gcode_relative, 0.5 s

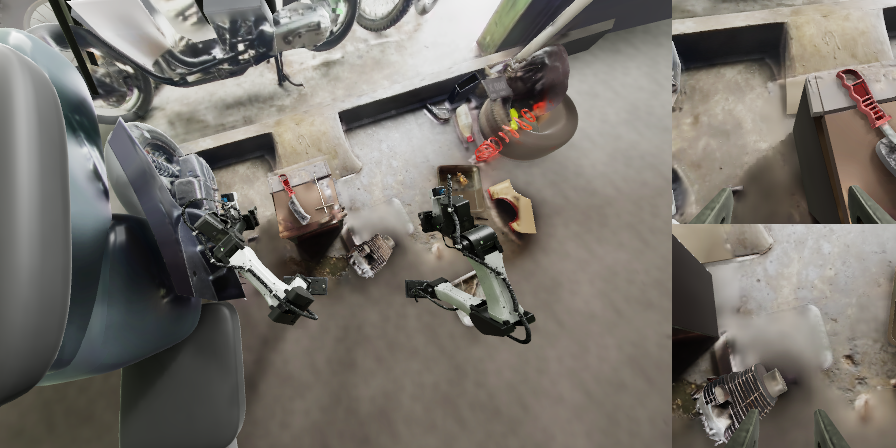R 285 -177 510, 52 14 -84, 19 -98 -5, 33. L 288 498 491, 76 8 -64, 14 -99 4, 73. Camera 73 141 1244, 22 1 -98, 3 -100 -1

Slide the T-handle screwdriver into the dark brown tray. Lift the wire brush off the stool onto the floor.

T1 G91 G1 X7.9 Y60.1 Z-12.4 A1.3 B-1.5 C3.5 S31.6
T2 G91 G1 X7.4 Y-28.0 Z-13.1 A-1.0 B2.4 C3.7 S71.8
